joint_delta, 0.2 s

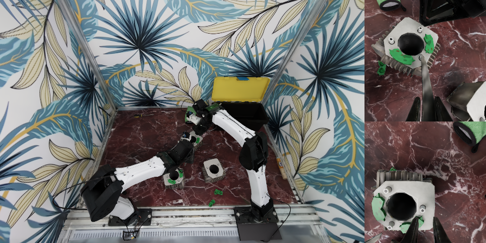R joints 31 125 118 -68 -2 -12, 410 -44 135, 19 17 -97, 69 -73 0, 19. L joints -50 85 51 -9 -12 -31, 283 11 137, 59 -43 -68, -34 -90 27, 17. Camera -102 69 880, 62 -2 -78, -2 -100 1

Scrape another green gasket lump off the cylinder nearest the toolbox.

R503512502504501502501 L505519492503500500483
